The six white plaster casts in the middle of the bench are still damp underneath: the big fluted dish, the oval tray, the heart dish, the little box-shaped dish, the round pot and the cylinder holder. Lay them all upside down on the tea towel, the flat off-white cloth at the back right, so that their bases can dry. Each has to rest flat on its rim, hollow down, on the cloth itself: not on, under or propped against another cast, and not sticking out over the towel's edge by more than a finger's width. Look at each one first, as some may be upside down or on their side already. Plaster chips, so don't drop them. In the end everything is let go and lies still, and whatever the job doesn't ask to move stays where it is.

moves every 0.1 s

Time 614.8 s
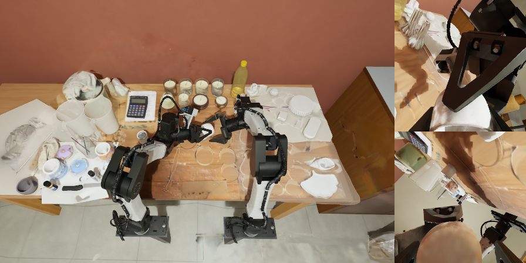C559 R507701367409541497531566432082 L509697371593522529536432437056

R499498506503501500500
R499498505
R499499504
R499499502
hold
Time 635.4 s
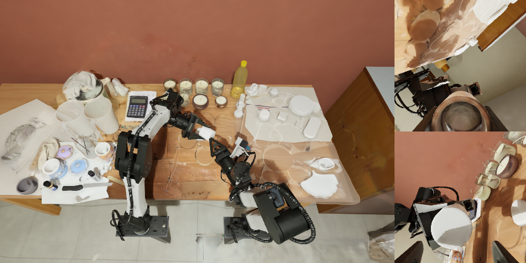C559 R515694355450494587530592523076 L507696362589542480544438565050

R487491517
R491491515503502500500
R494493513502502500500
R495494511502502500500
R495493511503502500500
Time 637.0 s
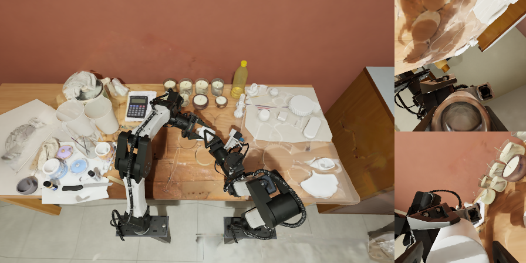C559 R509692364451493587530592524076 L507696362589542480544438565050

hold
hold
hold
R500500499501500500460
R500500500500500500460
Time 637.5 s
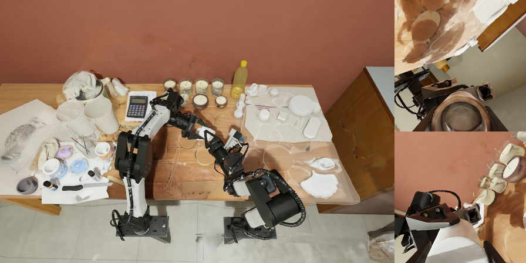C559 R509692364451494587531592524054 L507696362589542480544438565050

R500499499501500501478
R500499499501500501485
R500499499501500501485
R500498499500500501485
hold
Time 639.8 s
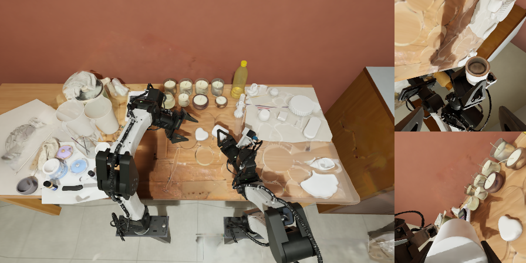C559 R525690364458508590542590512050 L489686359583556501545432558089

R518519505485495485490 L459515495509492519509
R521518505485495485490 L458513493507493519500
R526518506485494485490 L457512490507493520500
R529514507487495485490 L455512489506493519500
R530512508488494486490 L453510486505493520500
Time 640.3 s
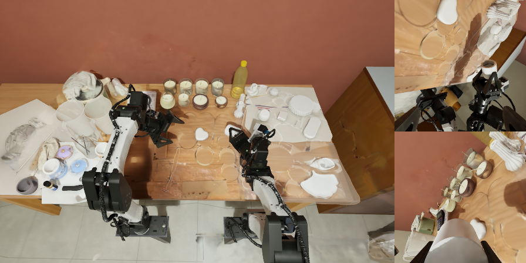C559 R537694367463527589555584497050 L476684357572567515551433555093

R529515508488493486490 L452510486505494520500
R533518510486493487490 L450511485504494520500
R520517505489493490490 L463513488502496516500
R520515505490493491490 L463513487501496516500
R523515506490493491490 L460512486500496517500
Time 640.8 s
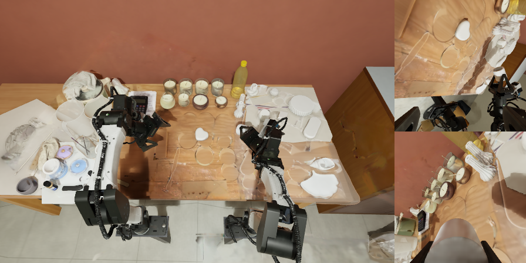C559 R552697370469545584566574485050 L460680352559576528557437553093

R534514512489494490490 L451510484501494519500
R524510509492495492490 L462510487501496516500
R522512507491494493490 L462508486501497516500
R524515507490494492490 L459508486500497517500
R535516512489495491490 L450507484500495519500
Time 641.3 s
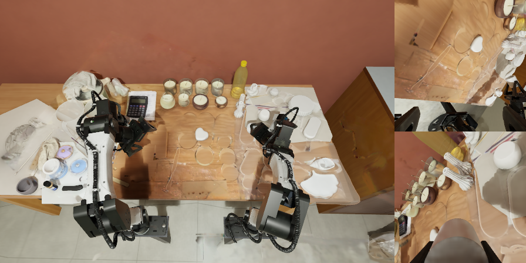C559 R565700375475556579574564478050 L445679347545582535561443555093

R525513508491495494490 L462507488499496516500
R524515506491495494490 L462504487500497517500
R527517507489495493490 L458501487500497518500
R537519511488497491490 L449499485501495520500
R528517507490497493490 L460499489500497517500
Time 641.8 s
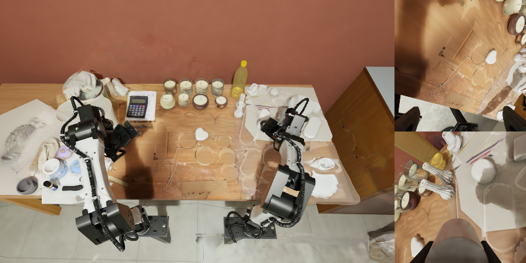C559 R578703380481565574580554473050 L431678342530587539565451559093

R528520505489498493490 L461499487499498517500
R530522505488498492490 L458499486499497518500
R539524510487499490490 L449498484499495520500
R530521505489499493490 L461499488499497517500
R529523503488499492490 L460498488498497517500
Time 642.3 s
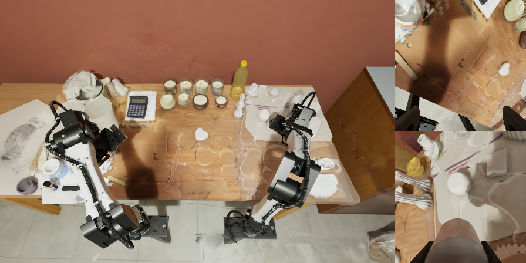C559 R590706384489572568584543468050 L419675338516589542567459562093

R531525504486498492490 L456498486497496518500
R538527508485499490490 L447496483496494520500
R530525503487499493490 L459497487496496517500
R527527499486500492490 L459497487495497517500
R526529499484500492490 L455497486494496518500
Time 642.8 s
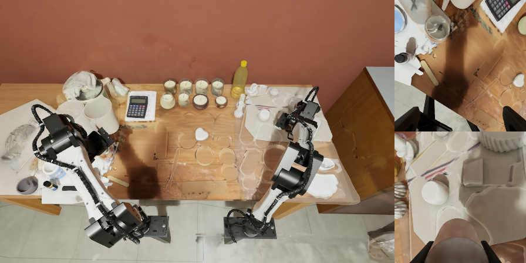C559 R602711388500581559588528463050 L406672333499591542569470566093

R531531503484500490490 L447496484494494520500
R531535502483500489490 L444496484493493521500
R527536498482500489490 L444497486492493521500
R523534496483500490490 L445496490493493520500
R516529495485500493490 L451497493494495518500
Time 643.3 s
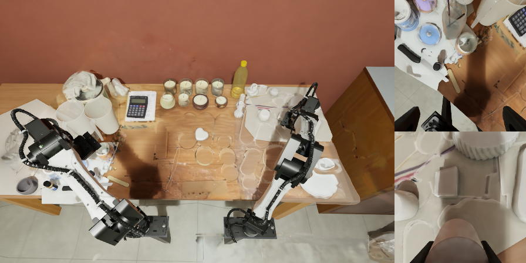C559 R612718392513587548590510458050 L393669327481591537568484572093

R513529494487500495490 L455497495494495516500
R511529494489499497490 L459497496495495515500
R509530495490499498490 L461497497495495514500
R507529495491499499490 L463497497495495513500
R505524497492498499490 L468498499496496511500
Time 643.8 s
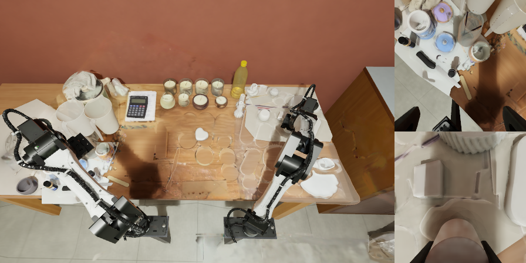C559 R616723391518589542590503456050 L386668325472590534566492574093

R505521498494498500490 L472498500497497510500
R504520498495498500490 L476499501497497508500
R504522498495498501490 L477499501497497508500
R503523499495498501490 L477500501497497507500
R503524499496498501490 L478500501497497507500
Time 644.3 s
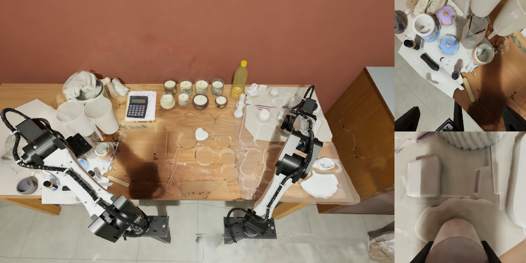C559 R616725391518590540590502457050 L385668324470590533566495575093

R502522499496498501490 L481500501498498506500
R502519499497498500490 L487498500499498505500
R501519498496498501490 L492498500500499504500
R501520497495499501490 L496499500
R500520496495499501490
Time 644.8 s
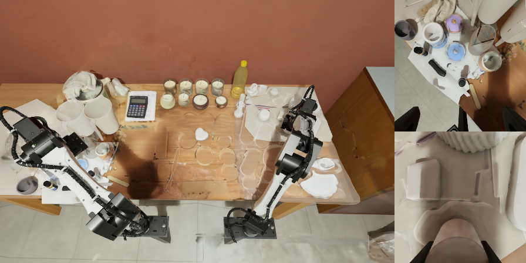C559 R616726392518589541590501457050 L379668325464588531565500576093

R500520496495499501490
R501517496496499501490 L502501500
R500510497497499501490 L502501500
R500506498 L502501500
R500505498 L502501500
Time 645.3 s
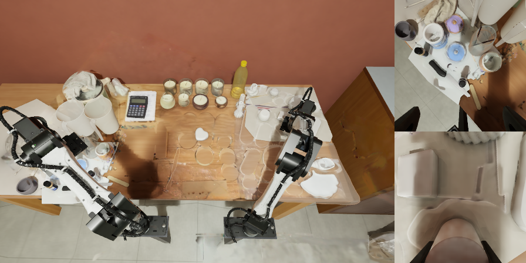C559 R616729391518590539591500458050 L379667325464588531565500576093

R500505498 L502501500
R499505497 L502501500
R499505497 L502501500
R499505497 L502501500
R499505497 L502501500
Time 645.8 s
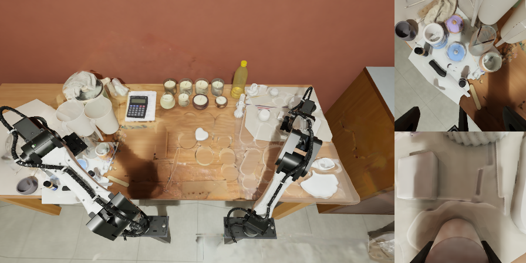C559 R617729392518590539591500458050 L379667325464588531565500576093

R499505496 L502501500
R498505496 L502501499
R498505496 L502501499
R498505496 L502501499
R498505496 L501501499
R498505496 L501501499
R498504496 L501501499
R498505496 L501501499
R498505496
R498504496 L501501499
R498504496
R499502498 L501501499
R500500500
R500499501499500501520
R500498500499500501520
R500496500500500500515
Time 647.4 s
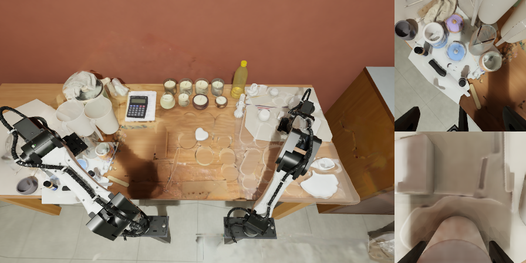C559 R616734390515593534591501458069 L379668325464588531565500576093

R503485505503500498500
R501467504506500497500
R498457500506500497500
R483444488505496497500
R469432478503493498500
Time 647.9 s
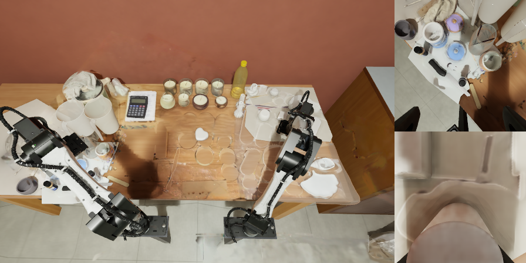C559 R614735387513595530591501458069 L379668325464588531565500576093

R474434485505493497500
R472440492506493496500
R465455492505492496500
R456463486502491498500
R466463492504493497500
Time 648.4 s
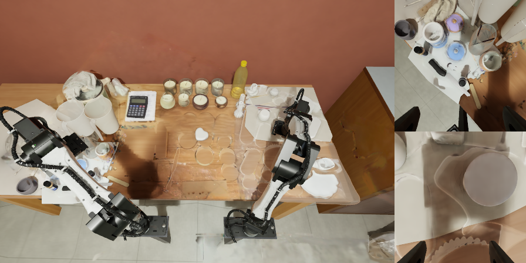C559 R601723378509596527594501465069 L379668325464588531565500576093

R468459496506494496525
R466460495506495496525
R458462491505494497512
R467464494506496497500
R468466495506498497500
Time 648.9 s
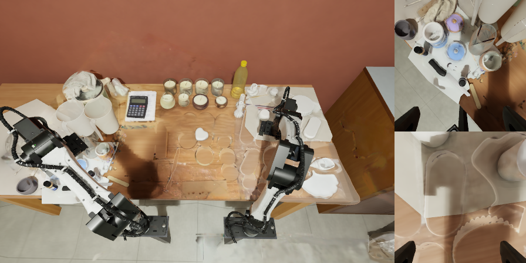C559 R588719376506597525596501473093 L379668325464588531565500576093

R466468495506499497500
R458469493505498497500
R467469496506498498500
R468470496506499498500
R466472496506500498500
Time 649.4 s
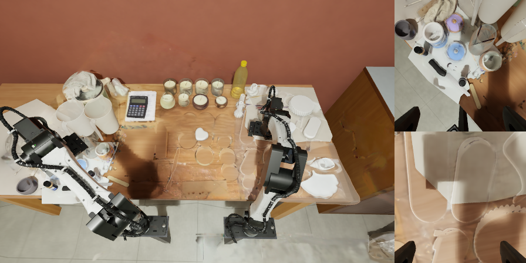C559 R573717374505597523598500478093 L379668325464588531565500576093

R459473494505499498500
R466473497506499498500
R468473498507500499500
R467474498506500499500
R460475497506499499500
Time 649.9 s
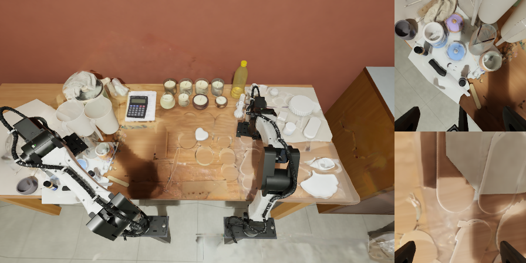C559 R559717372504598520599499483093 L379668325464588531565500576093

R465474499507499499500
R467474502507500499500
R466475504507500500500
R459475506507499500500
R466476508507499500500
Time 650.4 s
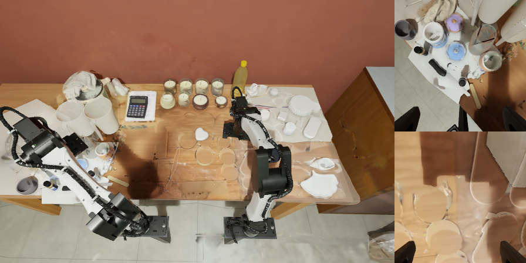C559 R543715372503598519599499489093 L379668325464588531565500576093

R466481509506500500500
R466486509504500500500
R458487510504499500500
R465485509505499501500
R466485511504499501500
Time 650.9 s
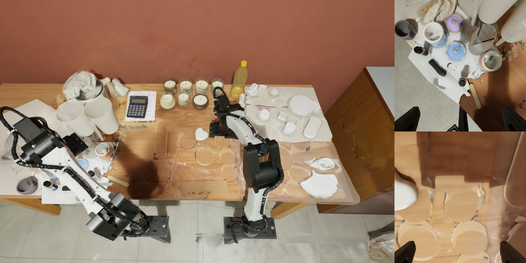C559 R529717374502599516600499494093 L379668325464588531565500576093

R466486513504499501500
R459489516503497501500
R465489510503497501500
R468490512503497502500
R472491514502498502500
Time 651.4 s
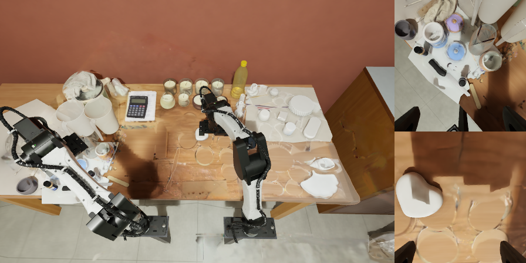C559 R518720379502599513600498499093 L379668325464588531565500576093

R471491517502497503500
R470492513502496503500
R473490508502496503500
R480486505503497503500
R483486505503498503500
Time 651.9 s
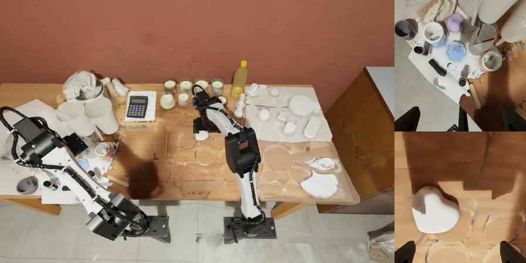C559 R511724383502599511600498502093 L379668325464588531565500576093

R486488505503499503500
R485490507504499504500
R485491506504499504500
R484490507504499504500
R483489509505499504500
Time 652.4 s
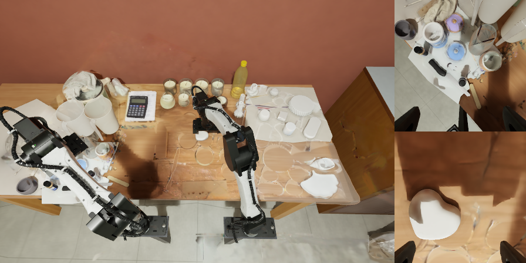C559 R511727384503600509600497502093 L379668325464588531565500576093

R482488509506499504500
R484485507506499505500
R485483507506499505500
R485482508506499505500
R486482508506499505500
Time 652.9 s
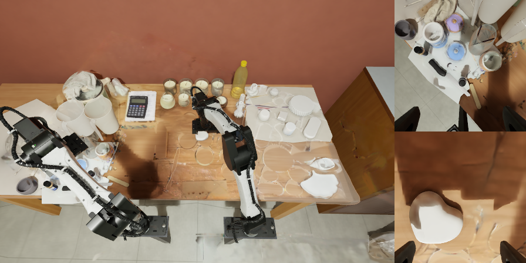C559 R510728385503600509600497503093 L379668325464588531565500576093

R486482508506499505500
R486483507506499505500
R488484506506499504500
R490486504505500503500
R494487504504500502500
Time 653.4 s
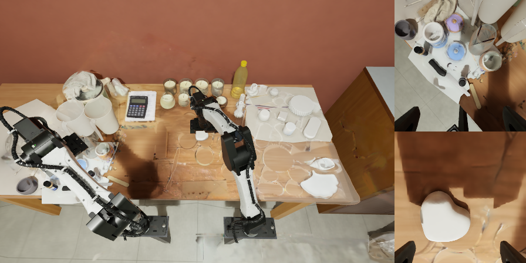C559 R507727385501599510600499504093 L379668325464588531565500576093

R497487505504501502500
R499489504504501502500
R500491502503501501500
R501493501
R502498499
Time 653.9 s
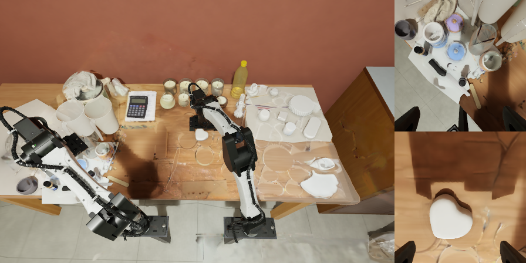C559 R506723387499599514600501503093 L379668325464588531565500576093

R502503499
R502504498
R502504498
R502504498
R502504498
R501503499
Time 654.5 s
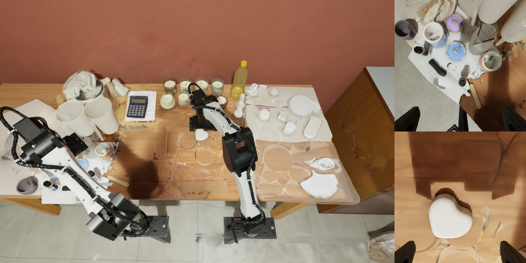C559 R506723386499599514600501503093 L379668325464588531565500576093

R501502499
hold
R501502500
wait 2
R496510500499499500500
R493518500
R493519500
R493523500
R492526500499498500500
